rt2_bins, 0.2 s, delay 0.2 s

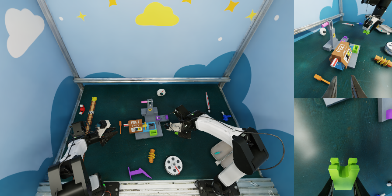R 287 -159 77, 22 -4 -98, 95 -22 22, 33. L 270 239 145, 48 -83 -28, -87 -50 -1, 23. Camera -112 78 906, 63 -3 -78, -2 -100 2

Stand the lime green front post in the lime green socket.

0 130 140 134 149 113 110 255 128 128 128 128 128 128 190
